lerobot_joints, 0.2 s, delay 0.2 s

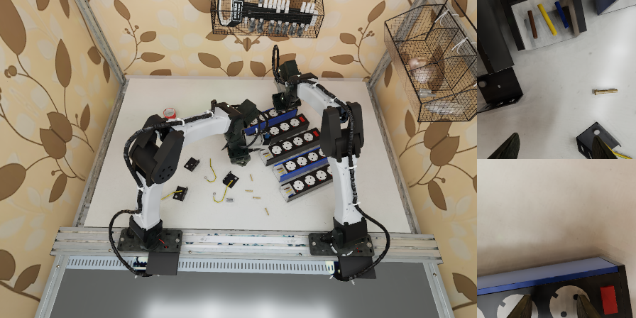R joints 17 136 116 -45 0 0, 537 -139 59, 39 12 -91, 29 -96 0, 40. L joints -41 115 87 -53 8 38, 295 17 65, 2 -19 -98, -99 -17 2, 66. Camera -184 17 884, 50 1 -87, 2 -100 0
{"right_j1.pos": 17.2, "right_j2.pos": 136.2, "right_j3.pos": 116.2, "right_j4.pos": -45.4, "right_j5.pos": 0.3, "right_j6.pos": 0.1, "right_grip.pos": 42, "left_j1.pos": -41.5, "left_j2.pos": 114.8, "left_j3.pos": 86.9, "left_j4.pos": -53.3, "left_j5.pos": 7.6, "left_j6.pos": 38.5, "left_grip.pos": 69}

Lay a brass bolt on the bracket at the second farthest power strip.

{"right_j1.pos": 17.1, "right_j2.pos": 137.3, "right_j3.pos": 117.2, "right_j4.pos": -47.2, "right_j5.pos": -0.2, "right_j6.pos": -0.1, "right_grip.pos": 42, "left_j1.pos": -49.5, "left_j2.pos": 110.1, "left_j3.pos": 82.8, "left_j4.pos": -55.6, "left_j5.pos": 4.8, "left_j6.pos": 37.6, "left_grip.pos": 70}
